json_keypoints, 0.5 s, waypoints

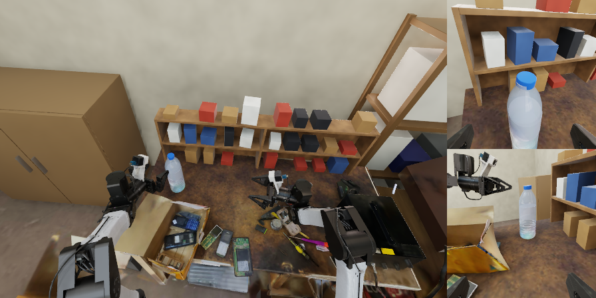R 433 -46 163, 15 99 4, 99 -14 -10, 94. L 446 347 217, 92 -33 -19, -33 -94 7, 94. Camera -59 60 881, 70 3 -72, 7 -100 3
{"right": {"points": [415.6, -165.0, 158.5, 376.8, -38.3, 168.8, 489.3, -54.4, 157.9]}, "left": {"points": [334.8, 387.3, 240.0, 426.9, 293.4, 221.2, 464.3, 400.7, 213.8]}}

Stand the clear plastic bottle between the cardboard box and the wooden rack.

{"right": {"points": [415.8, -164.9, 158.8, 376.8, -38.2, 169.1, 489.7, -54.4, 158.2]}, "left": {"points": [333.7, 386.7, 235.6, 423.9, 291.6, 213.4, 462.6, 398.9, 205.4]}}
